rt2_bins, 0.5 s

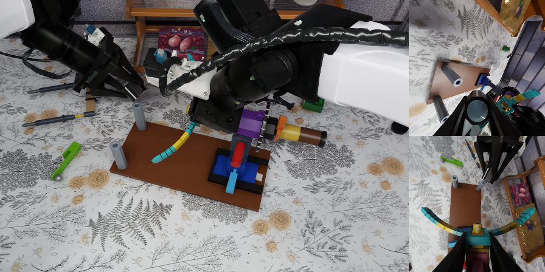R 318 1 193, 40 42 -82, 91 -27 30, 38. L 416 131 142, 0 -70 -71, 18 -70 69, 36. Camera -30 4 590, 59 -2 -81, -2 -100 1

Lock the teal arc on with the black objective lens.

0 128 128 128 128 128 128 255 108 119 135 117 189 164 255
